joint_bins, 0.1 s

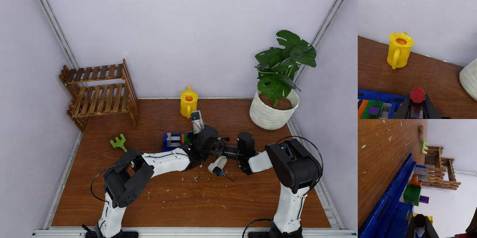R joints 14 113 39 51 -53 -114, 362 -70 76, 33 91 -25, 0 26 97, 13. L joints -51 115 77 16 -44 -36, 428 -47 174, 95 -9 -29, 0 -95 32, 16. Camera -108 43 882, 63 1 -78, 0 -100 -1

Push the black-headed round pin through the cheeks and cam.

127 128 129 127 128 128 30 128 128 128 128 128 128 38
